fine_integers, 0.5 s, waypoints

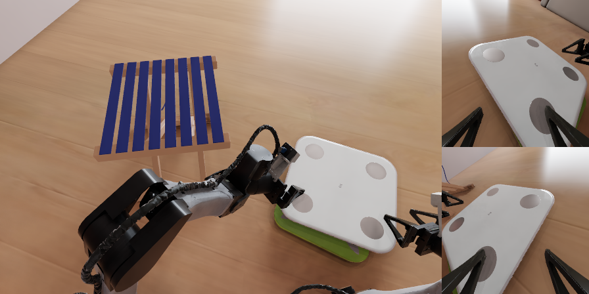R 211 -447 77, 79 34 -50, 23 -93 -27, 93. L 314 -175 78, 30 -81 -51, -85 -47 25, 93. Camera 17 6 707, 54 1 -84, 0 -100 -1
21124,-44652,7684,-24457,-1075,-13217,9320,31406,-17454,7765,20227,-10071,9390,9320

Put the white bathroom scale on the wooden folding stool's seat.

21288,-44336,8170,-23859,-923,-13864,9320,31600,-17713,8399,19751,-9711,9562,9320
